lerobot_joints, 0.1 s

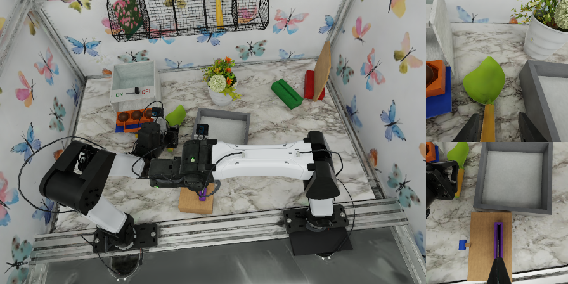R joints 82 110 105 -84 34 91, 142 40 208, 56 -6 -83, -16 -99 -4, 0. L joints -26 92 25 40 -4 -13, 360 147 90, 84 -32 -45, -28 -95 15, 45. Camera -170 22 860, 51 -3 -86, -9 -100 -3
{"right_j1.pos": 81.8, "right_j2.pos": 110.3, "right_j3.pos": 105.0, "right_j4.pos": -83.7, "right_j5.pos": 34.3, "right_j6.pos": 91.4, "right_grip.pos": 0, "left_j1.pos": -26.1, "left_j2.pos": 92.4, "left_j3.pos": 25.4, "left_j4.pos": 39.9, "left_j5.pos": -4.2, "left_j6.pos": -12.8, "left_grip.pos": 47}

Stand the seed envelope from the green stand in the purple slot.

{"right_j1.pos": 81.9, "right_j2.pos": 109.1, "right_j3.pos": 102.3, "right_j4.pos": -81.1, "right_j5.pos": 34.5, "right_j6.pos": 92.1, "right_grip.pos": 0, "left_j1.pos": -26.1, "left_j2.pos": 92.4, "left_j3.pos": 25.4, "left_j4.pos": 39.9, "left_j5.pos": -4.2, "left_j6.pos": -12.8, "left_grip.pos": 48}
